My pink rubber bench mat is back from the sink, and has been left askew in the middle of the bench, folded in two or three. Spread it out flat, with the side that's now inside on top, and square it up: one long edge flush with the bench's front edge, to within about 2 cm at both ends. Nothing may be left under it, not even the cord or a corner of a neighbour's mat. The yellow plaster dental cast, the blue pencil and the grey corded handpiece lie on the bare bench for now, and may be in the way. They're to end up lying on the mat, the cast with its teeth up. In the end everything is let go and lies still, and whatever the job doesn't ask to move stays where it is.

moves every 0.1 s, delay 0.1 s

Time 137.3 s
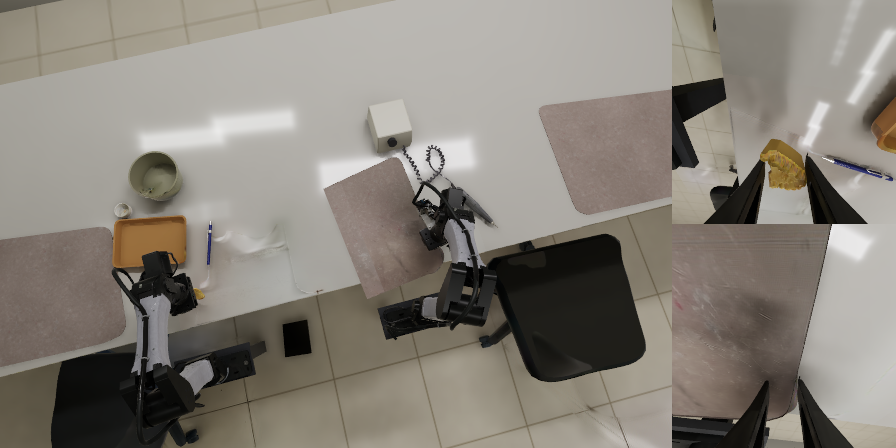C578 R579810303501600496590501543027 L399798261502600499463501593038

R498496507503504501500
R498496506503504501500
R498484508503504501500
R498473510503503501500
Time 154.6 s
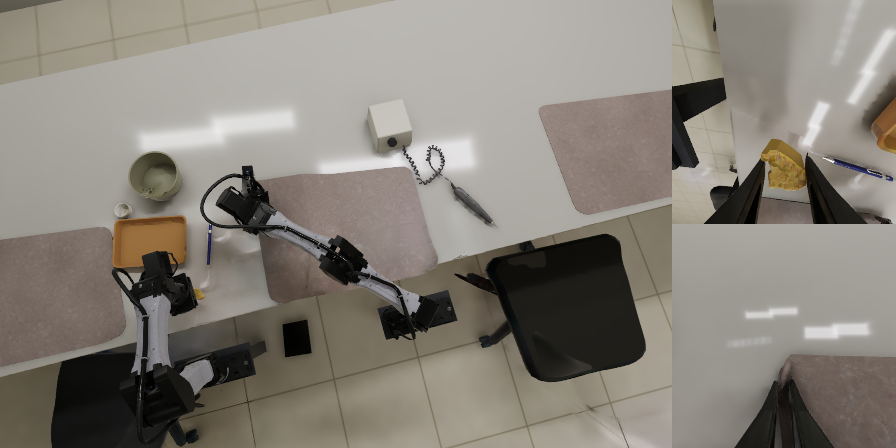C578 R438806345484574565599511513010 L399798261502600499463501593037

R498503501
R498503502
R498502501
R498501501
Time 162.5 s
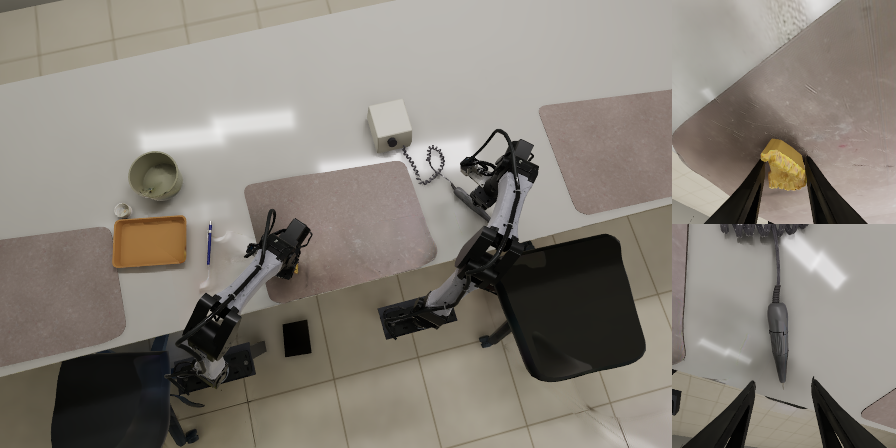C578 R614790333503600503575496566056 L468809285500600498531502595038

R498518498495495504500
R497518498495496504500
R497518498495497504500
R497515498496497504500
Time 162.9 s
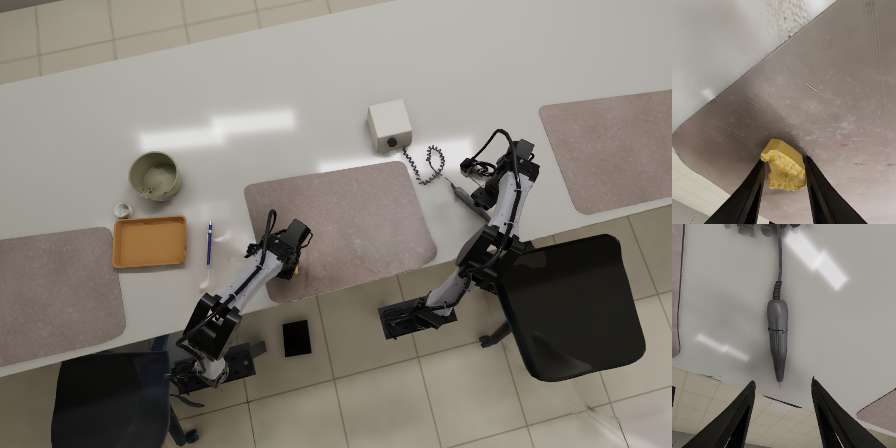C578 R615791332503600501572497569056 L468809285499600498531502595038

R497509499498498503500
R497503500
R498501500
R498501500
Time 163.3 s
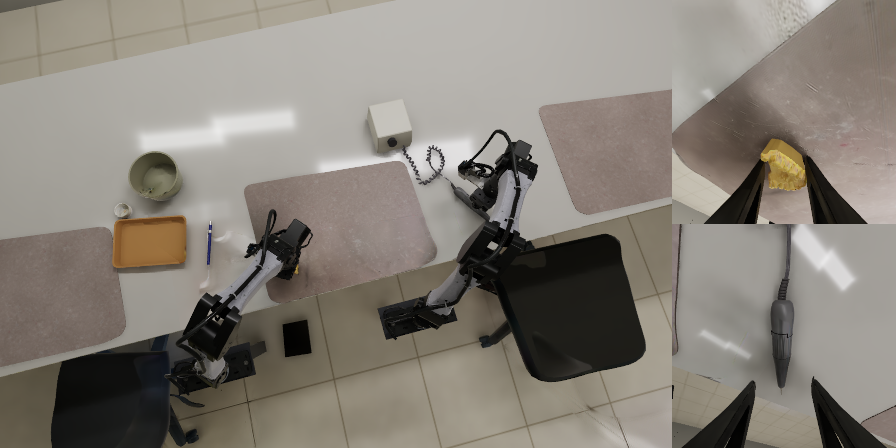C578 R614794332501600498570501571056 L468809285499600498531502595038

hold
hold
hold
hold
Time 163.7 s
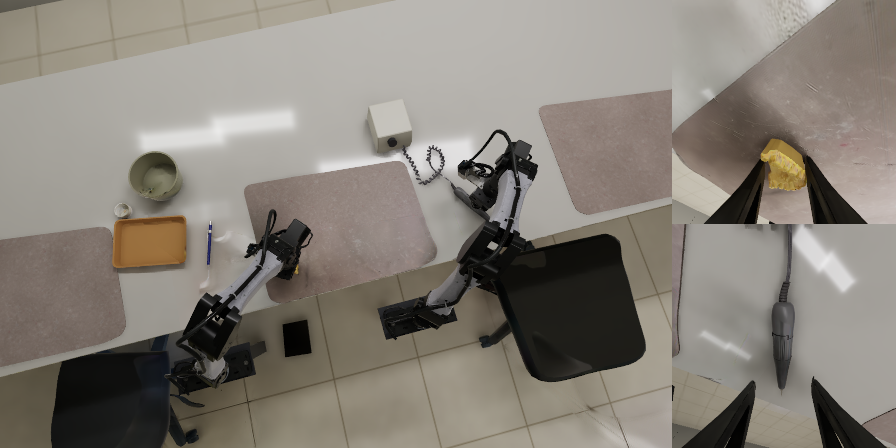C578 R614794332500600499570501571056 L468809285499600498531502595038

L500500501500500500507
hold
hold
hold
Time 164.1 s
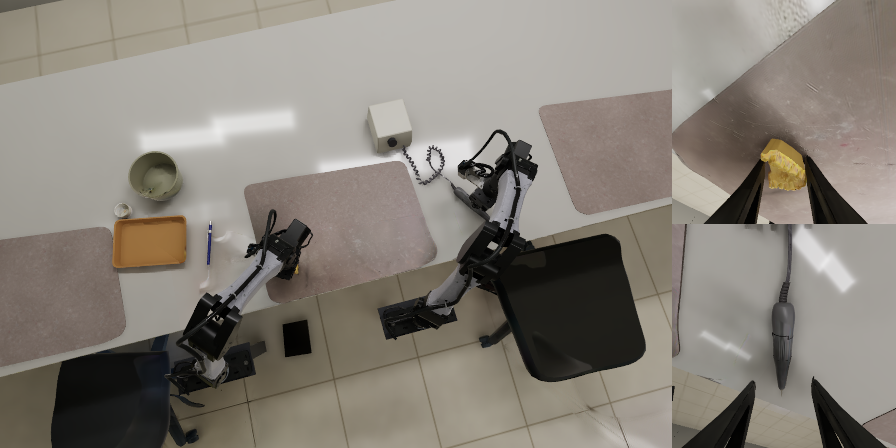C578 R614794332500600499570501571056 L468809285499600497531503595038

hold
L500489501500504499500
L500479501500509500500
L492466505501519499500
L486453513503526497500
L465458521504535496500
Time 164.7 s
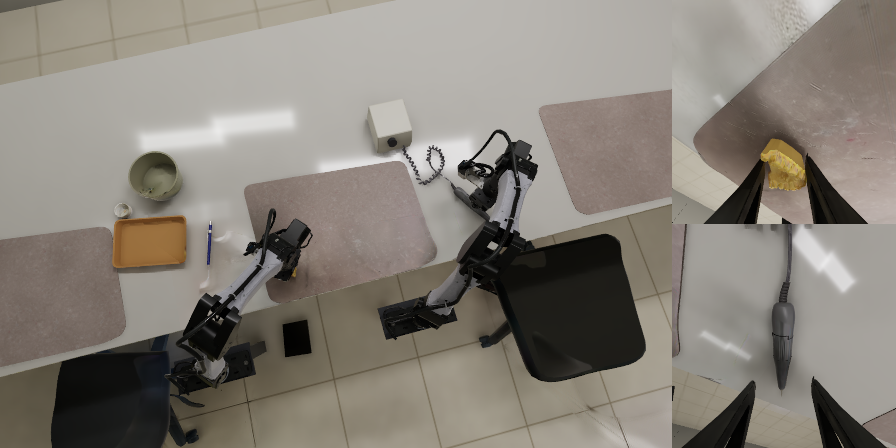C578 R614794332500600499570501571056 L466808283497600494538507592038

L445465530506540494500
L431475531505544495500
L426483526503546497500
L426489521502548498500
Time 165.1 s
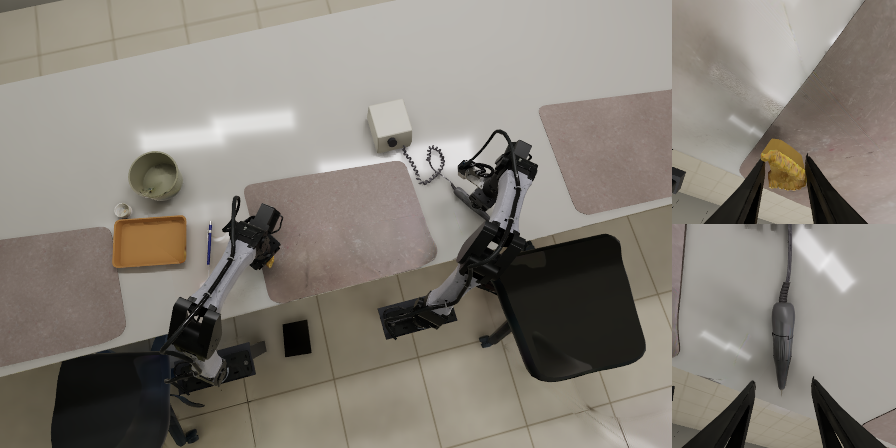C578 R614794332500600499570501571056 L448800292499600496569504572038

L426490519502549498500
L426491519502549499500
L427491521502550499500
L437492522502545499500
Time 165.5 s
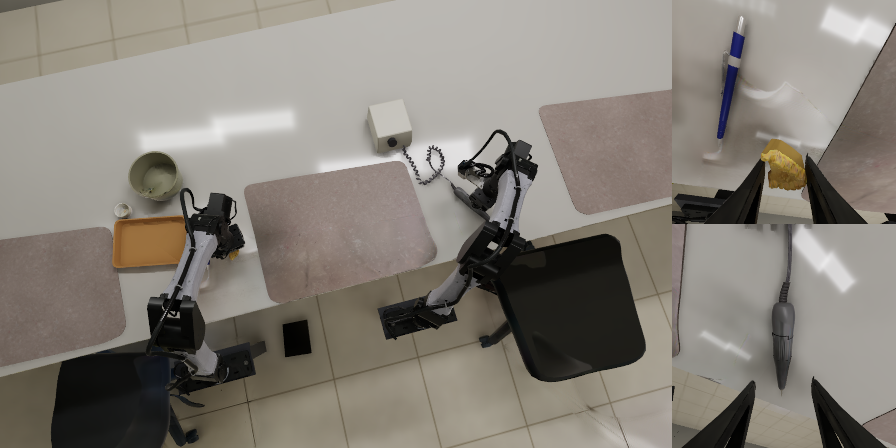C578 R614794332500600499570501571056 L423800299500600496593502537038

L447493520502539499500
L469493513502527499500
L485492509503517499500
L495491506503509499500
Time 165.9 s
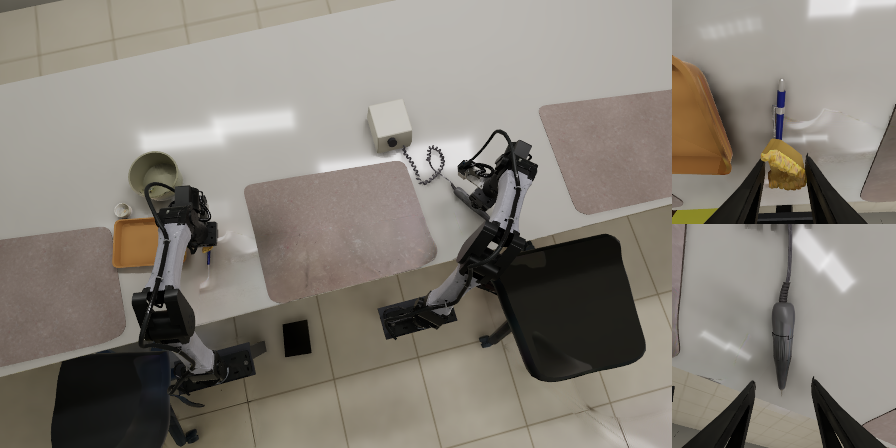C578 R614794332500600499570501571056 L408800304500600496600500505038

L498491506503505499500
L498491506503502499500
L498491506
L498492505
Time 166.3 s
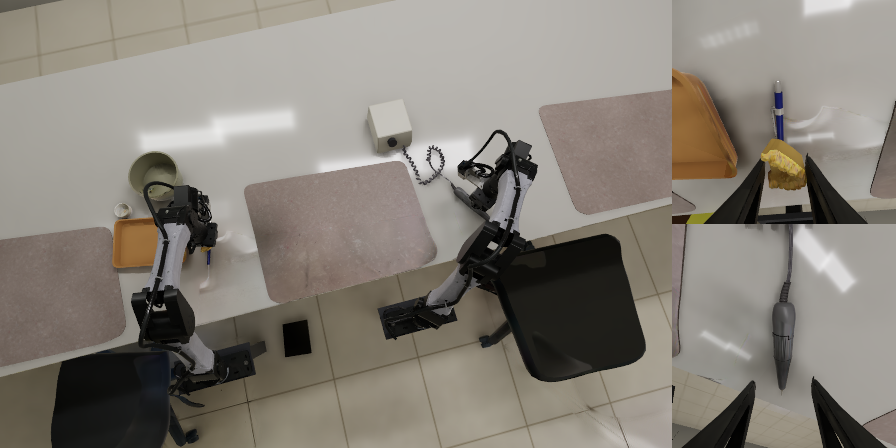C578 R614794332500600499570501571056 L408800304500600497600500498038

L498494503
L498496501
L499497501
L500497501
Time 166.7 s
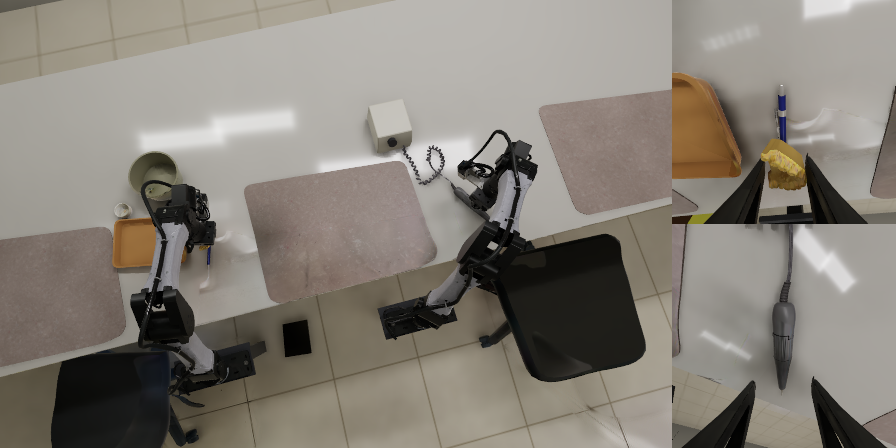C578 R614794332500600499570501571056 L407799305500600498600500499038

L501498500
L501498500
L501498500
L501498500
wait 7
R498508502 L514499506500500500504
R496516504499501500500 L528500512
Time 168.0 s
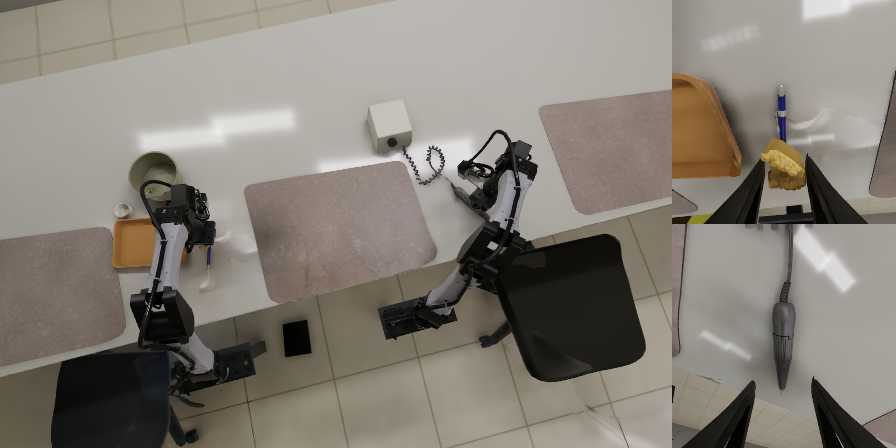C578 R614794332500600498570501571056 L407798305500600499600500499038

R494526505 L549501522
R493531507 L567507527
R494528505 L574516528496499500500
R496522503 L573520527495497500500
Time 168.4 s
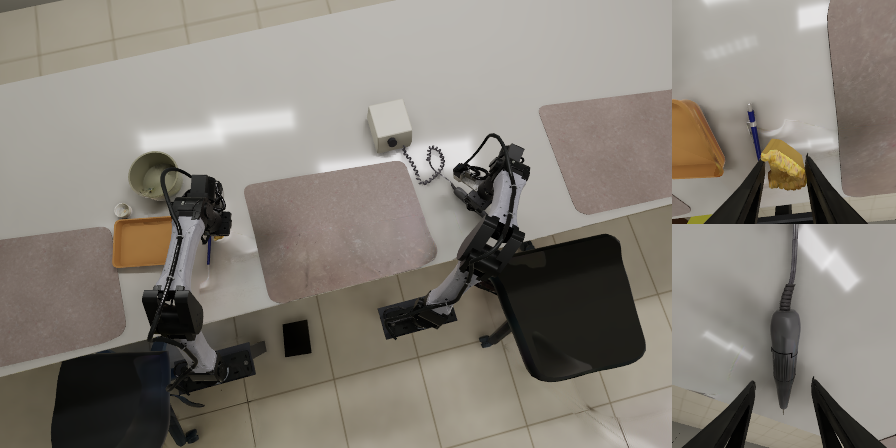C578 R612803332499600497571503571056 L422794313500600502600500496038

R499517503 L571520527496496501500
R499514504 L571520528497495501500
R499509503 L557532522497496501500
R499504503 L543546516497496501500
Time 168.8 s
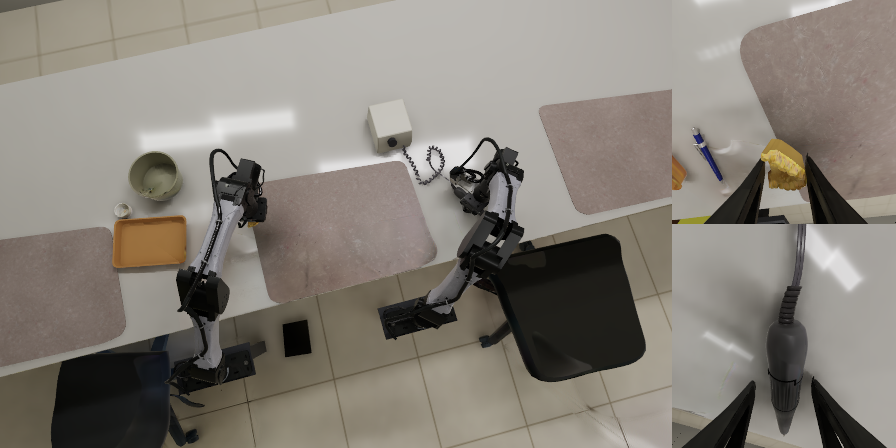C578 R612809332499600496571504570056 L446795323501600501600499496038

R499500504 L521549505496497502500
R500500504 L509546500496497502500
R500500505 L503534498496498502500
R500500504 L501529492494499503500
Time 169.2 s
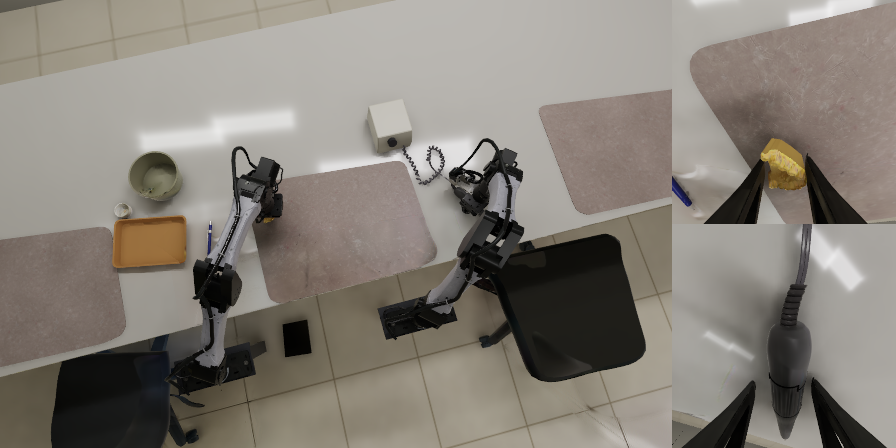C578 R612810332498600496571504570056 L454802326501600503600499499038

R499499503 L501526492494500503500
R500499502 L502526492494500503500
L502526492494501503500
L502526492495501503500
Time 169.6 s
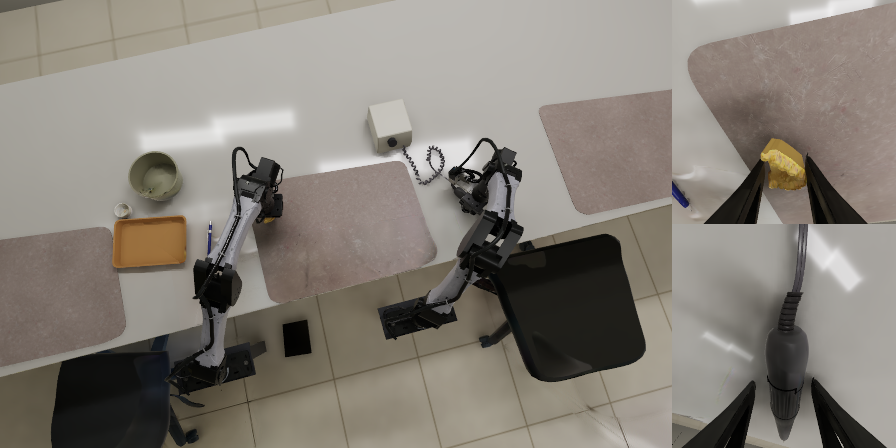C578 R611810333499600497571503570056 L454803326501600502600499500038

L502523493495501502500
L502515495497501501500
L501507499
hold
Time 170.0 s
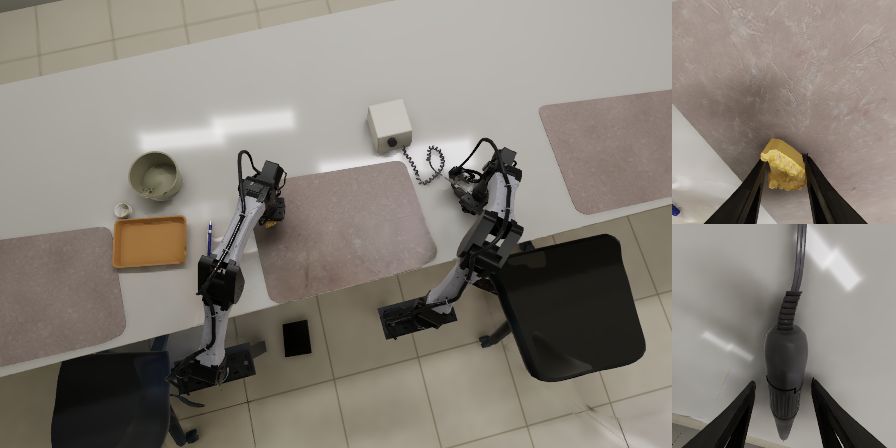C578 R612810333499600497571503570056 L454809324500600497600500499038

hold
hold
hold
hold
R500499501501500499494 L500500500500500500525
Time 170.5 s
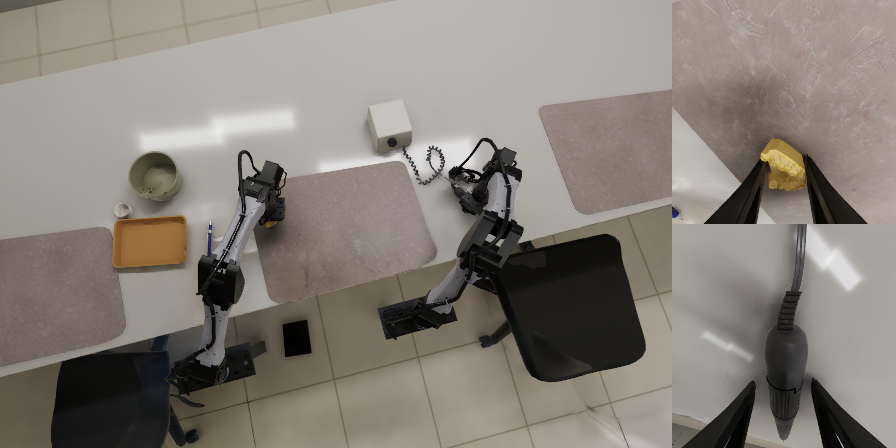C578 R612810333499600497571503570056 L454809324500600498600500499038

R500499501501500499494 L500500500500500500525
R499499500500500500489 L500493500500500500514
R499499499500500500489 L500486500
R499499499500500500489 L499476501
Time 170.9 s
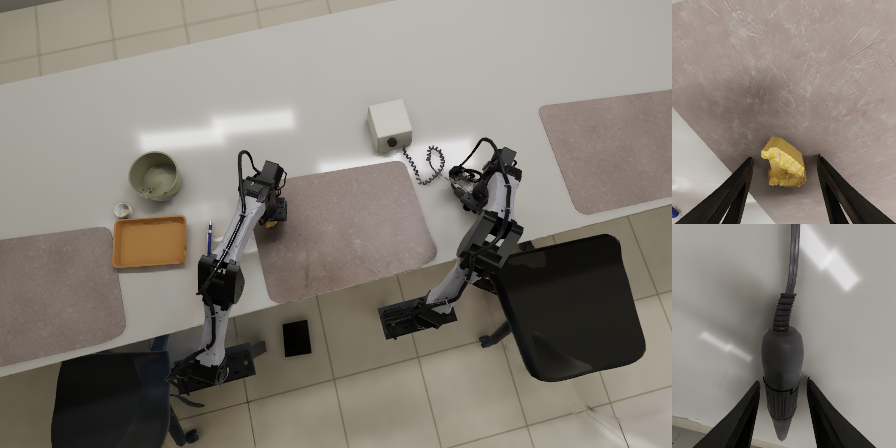C578 R612810333500600497571502570044 L454809324500600497600500499062

R499499499500500500489 L500467503
R497484499500501500489 L485466499
R496469499500502500489 L470470493
R477457501501503499489 L455474483
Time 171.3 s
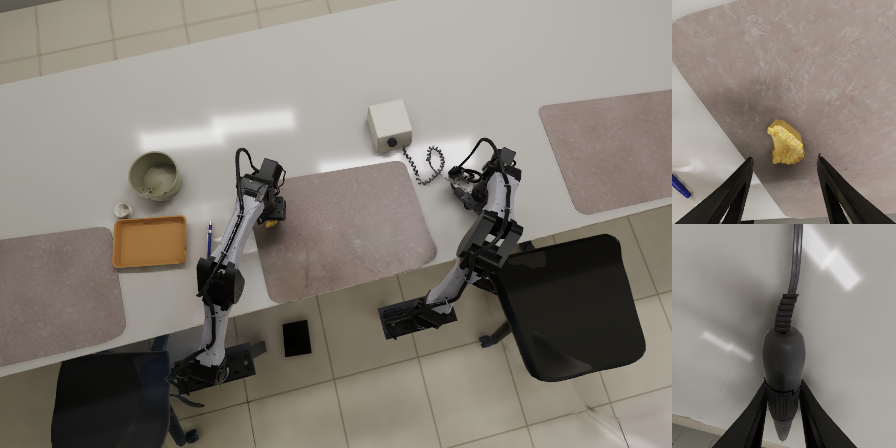C578 R611810332498600494571505570030 L453804322499600494600501499062

R462447509506503497494 L444472485505500499500
R443453510509504496494 L441473484506500499500
R433466507509505497494 L443479482505502499500
R428482498505507499504 L444483480504503499500
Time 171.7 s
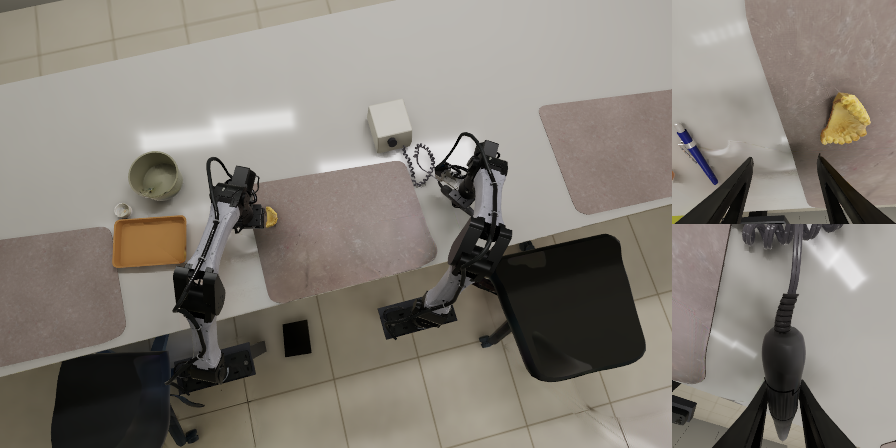C578 R596800332500600494571504570029 L436802316499600494600501501062

R427490495503508500500 L444484479504503500500
R428490497504509500500 L445484480504503500500
R428487498505510500500 L446483481504503500500
R428491499505511501500 L455484486505504500500
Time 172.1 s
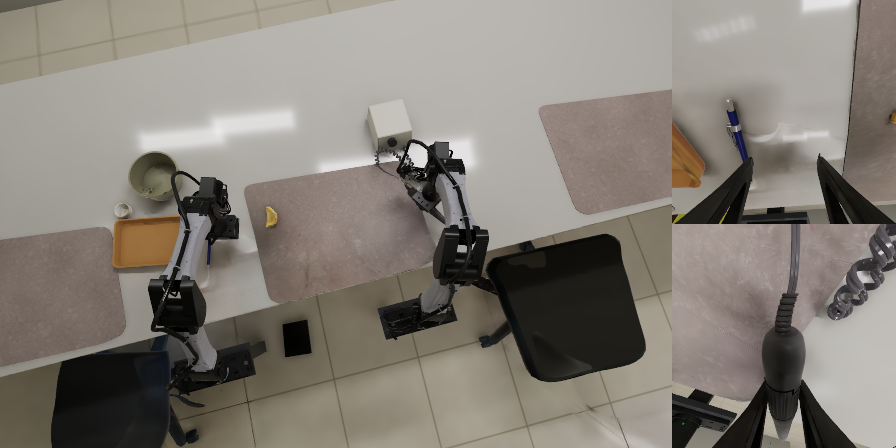C578 R570799330502600492571504570029 L419802308500600493600500502062

R429497499505511501500 L464485489505504500500
R447512499504511501500 L479485494504504501500
R465527499503511502500 L489485498504503501500
R485531498500509501500 L494485501504502501500
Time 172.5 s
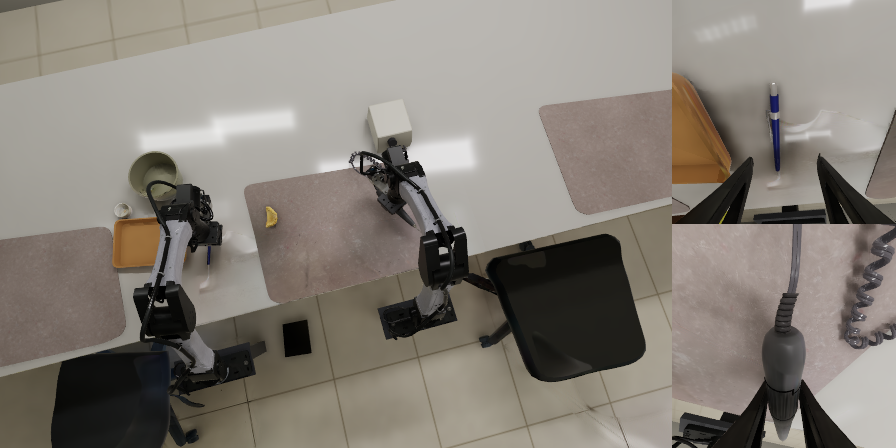C578 R548800329502600497573500568029 L409802304501600494600499501062

R497529497498507500500 L494485501504501501500
R499516499499504501500 L494485501504501501500
R499505501 L494485501504501501500
R498500503 L495486501504500501500
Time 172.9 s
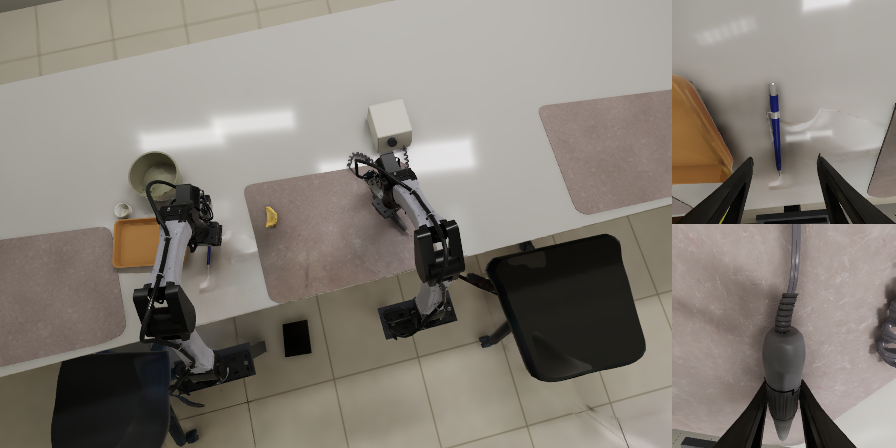C578 R546810328502600496578501562029 L409801304501600494600499499062

R498499503 L496492500
R498499503 L498497499
R498499503 L499501499
R498499503 L499501499
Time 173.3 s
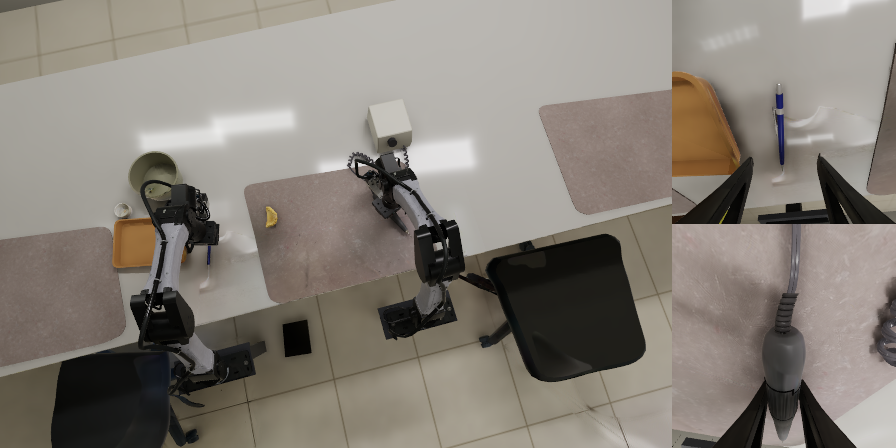C578 R546810328502600496579501562029 L408798305500600498600500499062

R499499502
R499499502
R499499502
hold
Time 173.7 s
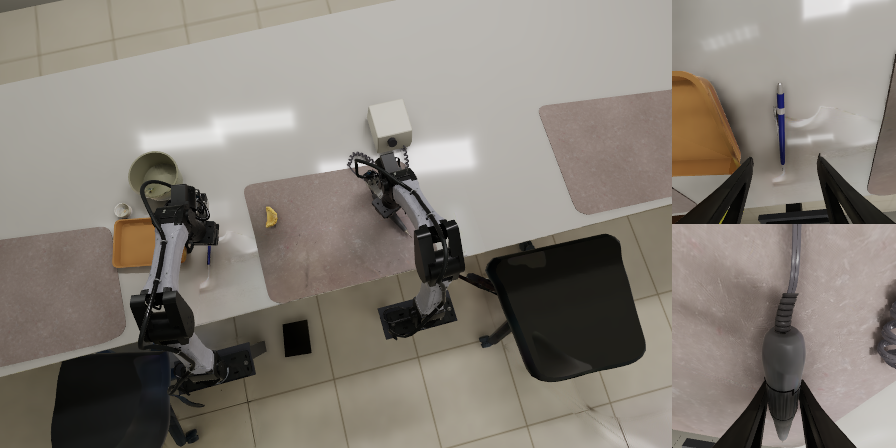C578 R545810328501600497579501562029 L407798305500600498600500499062

R500499502
hold
R500499502
hold
R500499502
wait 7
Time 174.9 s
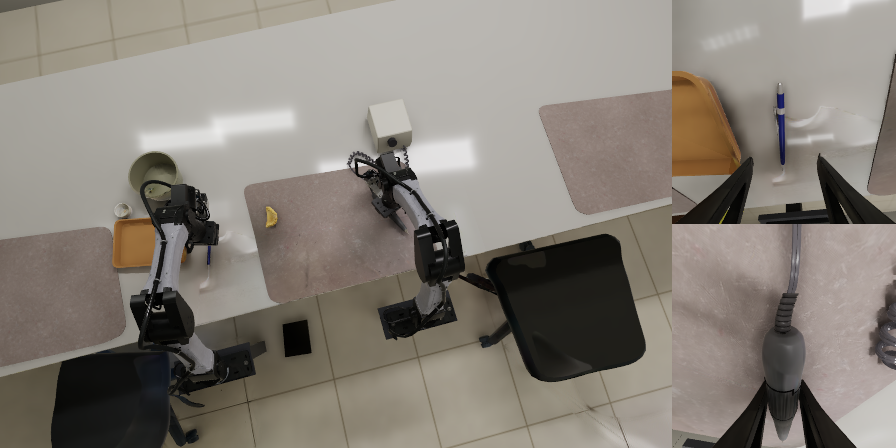C578 R545809329501600497579501562029 L407798305500600498600500499062

hold
R500500500500500499532 L499507496500499500494
R500500500500500499532 L497513493500498500494
R501490499500500499518 L497519493500498500489
R502479497 L497519497501498500489
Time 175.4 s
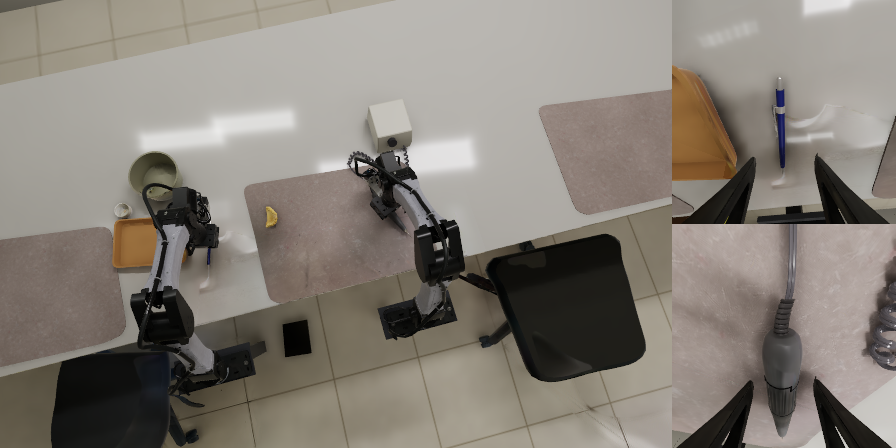C578 R545809330501600498579501561060 L407802303500600496600500499054

R514461492 L499516500502499500489
R527446488 L499515500501499500489
R547441481504499501500 L500514500501499500491
R561444477506498501500 L500514501500499500495
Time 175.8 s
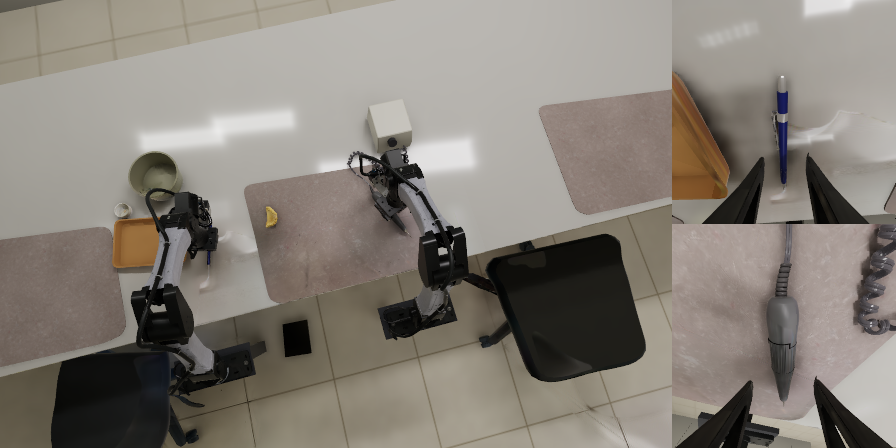C578 R550799326502600494580503560061 L407807302500600498600500500037

R568453469503496500500 L500510500
R569461461500494500500 L500508501
R559471463499492499500 L500508500
R550475468500491500500 L500508500
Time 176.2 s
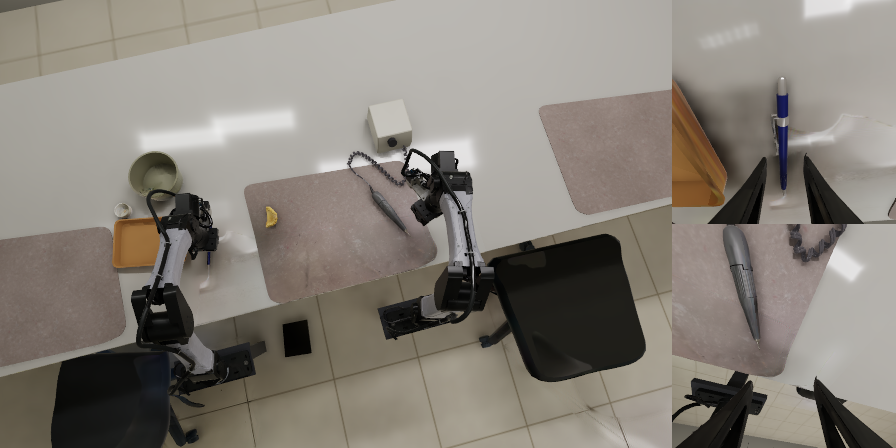C578 R573782318500600498583501555061 L407808302500600499600500500034

R528485479500491500500 L500507500
R512491488500491499500 L500507500
R501495494501493499500 L500507500
R500495495501495499500 L500506499
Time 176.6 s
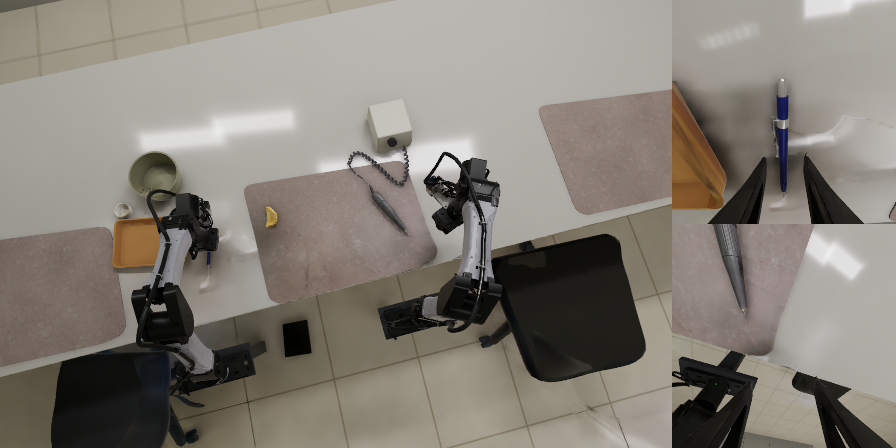C578 R583778312500600497582502558061 L407809302500600499600500500034

R500495495500496499500 L500503499
R500495495500497499500
R500496496
R500497498
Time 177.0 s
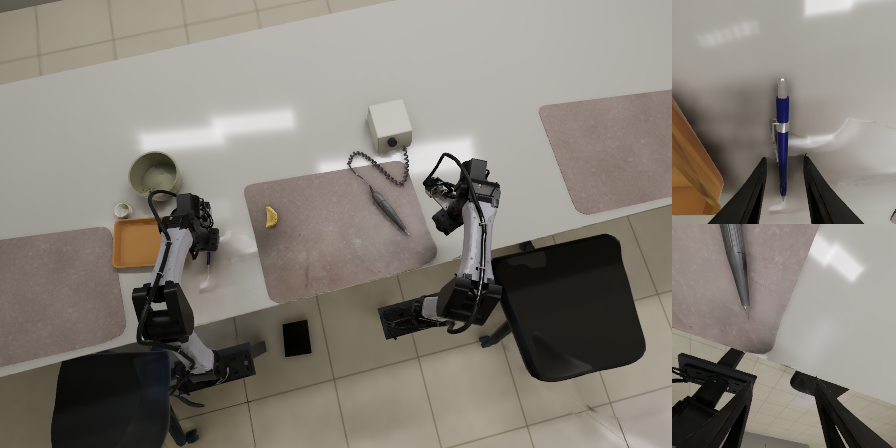C578 R582777311500600497580502560061 L407810302500600498600500500034

R500499498
hold
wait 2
L500500501500500500494
L499500501500500500494
